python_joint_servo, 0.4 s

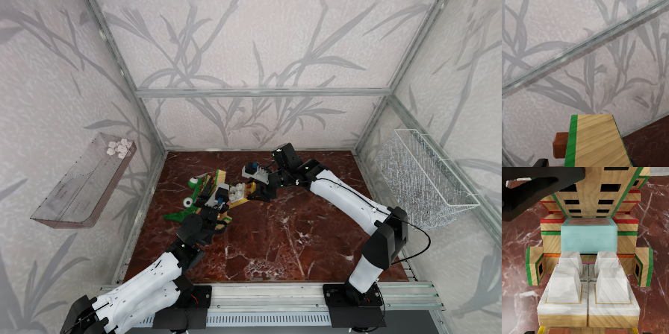R joints 39 100 96 -43 -36 -34, 294 59 267, 5 80 -59, 100 -5 1, 63. L joints -42 47 26 31 -33 33, 286 173 322, 98 -14 15, -6 -89 -46, 43. Camera -116 56 886, 64 0 -77, -1 -100 -1
right.servo_j([0.680, 1.754, 1.668, -0.751, -0.634, -0.589])
right.gripper.move(0.063)
left.servo_j([-0.724, 0.818, 0.453, 0.546, -0.573, 0.583])
left.gripper.move(0.043)

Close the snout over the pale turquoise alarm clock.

right.servo_j([0.680, 1.754, 1.667, -0.750, -0.635, -0.596])
right.gripper.move(0.056)
left.servo_j([-0.428, 0.667, 0.473, 0.345, -0.270, 0.047])
left.gripper.move(0.038)
